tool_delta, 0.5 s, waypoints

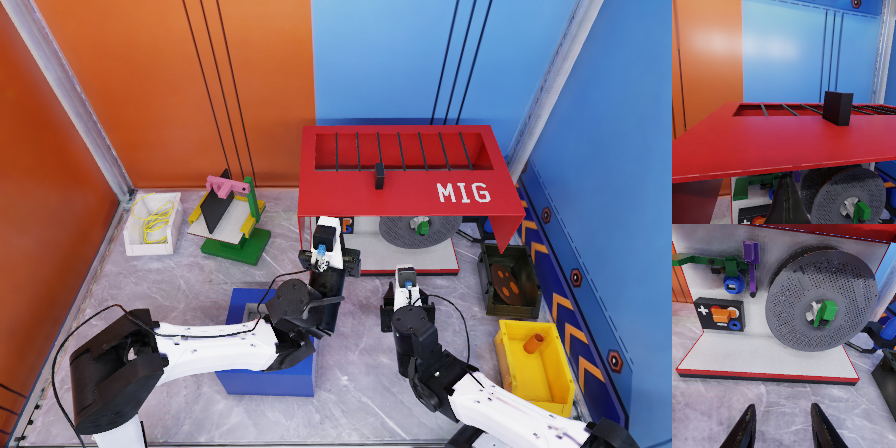R 140 700 428, 2 24 97, 99 -11 1, 40. L 9 524 456, 19 -28 94, 98 -3 -21, 0. Camera 873, 0 76 65, 100 0 0

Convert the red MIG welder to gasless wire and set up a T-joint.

R453484553501489494501 L498511504495498503500
